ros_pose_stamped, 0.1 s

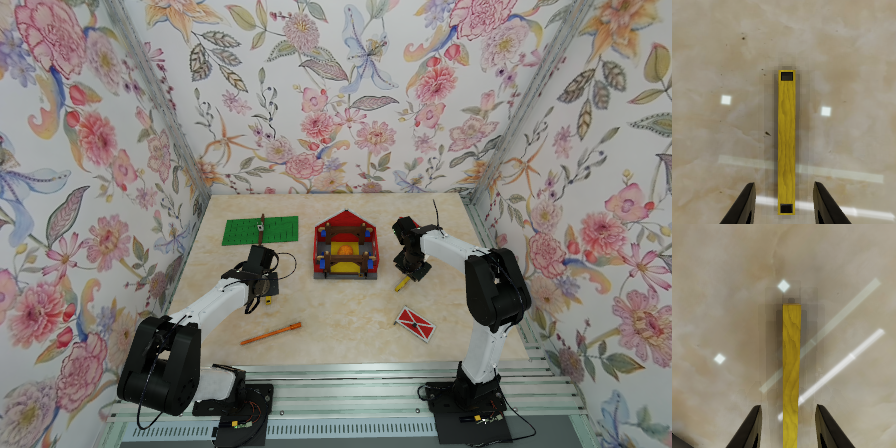R 356 -215 39, 14 -12 -98, -73 -68 -2, 34. L 303 259 64, 47 6 -88, 12 -99 0, 35. Camera -130 47 872, 65 -2 -76, -1 -100 1
right_pose: {position: {x: 0.3563, y: -0.2154, z: 0.0391}, orientation: {x: 0.913, y: -0.396, z: 0.088, w: 0.029}}
right_gripper: {position: 0.0341}
left_pose: {position: {x: 0.3035, y: 0.2593, z: 0.0637}, orientation: {x: -0.968, y: -0.059, z: -0.241, w: 0.016}}
left_gripper: {position: 0.0352}

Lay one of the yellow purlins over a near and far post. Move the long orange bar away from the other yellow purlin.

right_pose: {position: {x: 0.3561, y: -0.2167, z: 0.0298}, orientation: {x: 0.914, y: -0.396, z: 0.085, w: 0.034}}
right_gripper: {position: 0.0335}
left_pose: {position: {x: 0.3035, y: 0.2594, z: 0.0637}, orientation: {x: -0.968, y: -0.060, z: -0.242, w: 0.017}}
left_gripper: {position: 0.0361}
